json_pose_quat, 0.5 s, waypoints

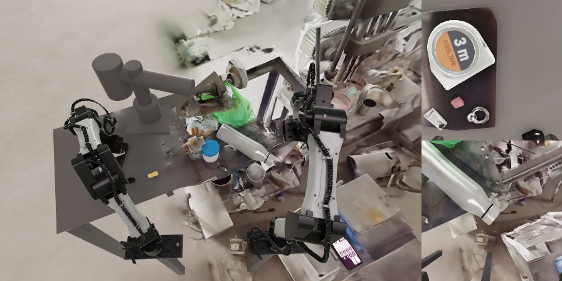R 272 -265 312, 49 2 -87, 1 -100 -1, 94. L 360 408 114, 20 -3 -98, -10 -100 1, 71. Camera -179 1 950, 56 0 -83, -3 -100 -2
{"right": {"position": [0.272, -0.265, 0.312], "rotation": [0.007, -0.968, -0.006, -0.252], "gripper": 0.094}, "left": {"position": [0.360, 0.408, 0.114], "rotation": [0.012, 0.994, -0.048, 0.100], "gripper": 0.071}}

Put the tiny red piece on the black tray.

{"left": {"position": [0.360, 0.374, 0.130], "rotation": [0.004, 0.995, -0.025, 0.100], "gripper": 0.094}}
